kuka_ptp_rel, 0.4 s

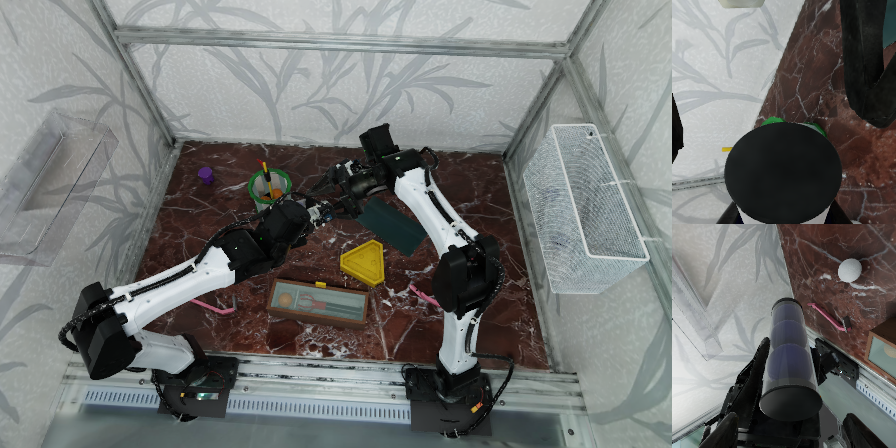R joints 26 113 108 -58 -61 50, 334 22 269, -20 88 -43, -25 -47 -85, 61. L joints -48 79 63 -24 -36 37, 329 83 238, 85 -7 -52, -50 -41 -77, 41. Camera -139 -43 972, 51 3 -86, 6 -100 0

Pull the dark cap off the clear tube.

R: PTP_REL {A1 1.45, A2 -0.19, A3 -1.62, A4 3.65, A5 0.68, A6 2.55}
R: GRIP(61.8)
L: GRIP(0.0)
